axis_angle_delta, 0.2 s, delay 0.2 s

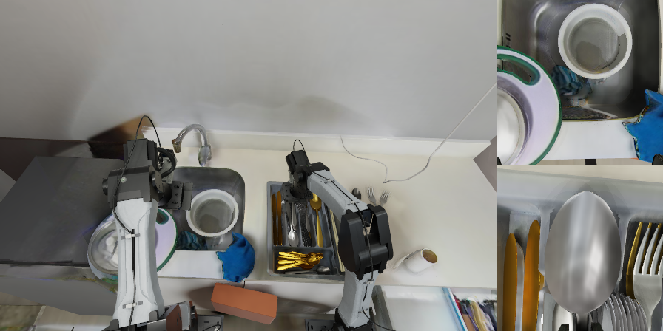R 424 -104 78, 25 2 -97, 9 -100 0, 15. L 274 277 293, 43 -1 -90, 0 -100 1, 92. Camera -69 72 877, 63 0 -78, 3 -100 3

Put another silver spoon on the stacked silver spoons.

right position: -0.3 -0.1 -0.1; rotation: -0.39 -0.67 -0.63 0.5; gripper: 0.0
left rotation: 0.18 -0.98 -0.06 0.1
